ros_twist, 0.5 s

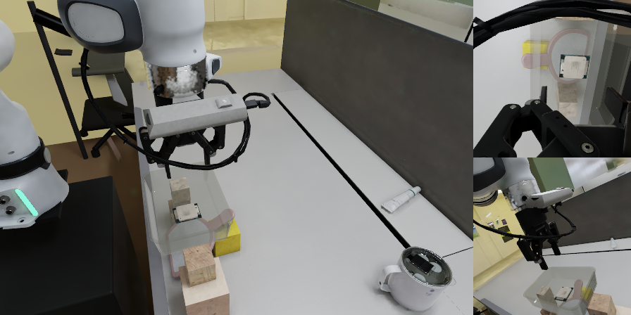R 337 -195 248, 1 3 -100, -100 -3 -1, 70. Camera 283 -641 607, 25 76 -60, 95 -31 1

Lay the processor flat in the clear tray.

twist: {linear: {x: 0.001, y: -0.001, z: 0.004}, angular: {x: -0.02, y: -0.01, z: 0.00}}
gripper: {position: 0.071}
